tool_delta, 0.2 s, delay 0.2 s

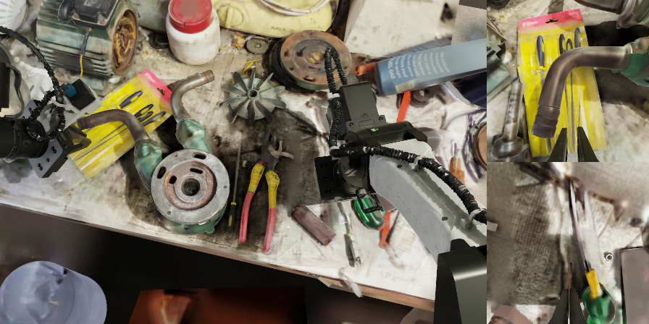R 156 788 279, -2 98 17, 99 0 14, 2. L -260 754 344, 49 80 34, 56 1 -83, 10. Camera 806, 0 93 38, 100 0 0

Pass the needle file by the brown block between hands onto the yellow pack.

R509502495500505499498 L500500500500500500499
